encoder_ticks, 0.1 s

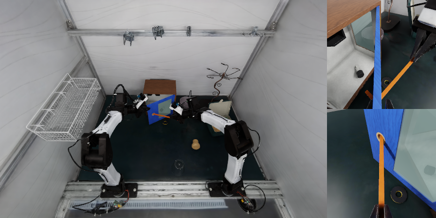R joints 23 112 82 -17 -42 -33, 412 -4 147, 21 81 -55, 96 -27 -3, 6. L joints -3 98 75 -19 52 37, 429 156 222, 42 -81 -41, -89 -45 -2, 13. Camera -130 65 883, 64 -1 -77, -1 -100 1
2315,3321,2981,1854,1575,1677,6,2016,3158,2897,1828,2638,2468,13

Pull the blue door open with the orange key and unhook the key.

2266,3490,3251,1528,1431,1404,0,2011,3178,2899,1840,2622,2456,12
